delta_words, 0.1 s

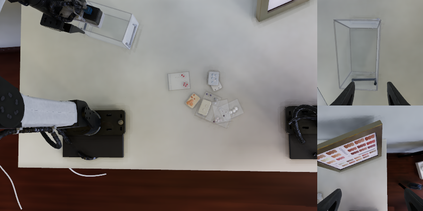R 358 397 278, -1 88 48, 100 0 2, 94. L -288 595 248, 26 96 -6, -33 3 -94, 48. Camera 709, -16 99 5, 99 16 0

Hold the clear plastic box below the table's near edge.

L right 3 down 2 near 11 tipnear 3 cw 1 tipright 1 close 1
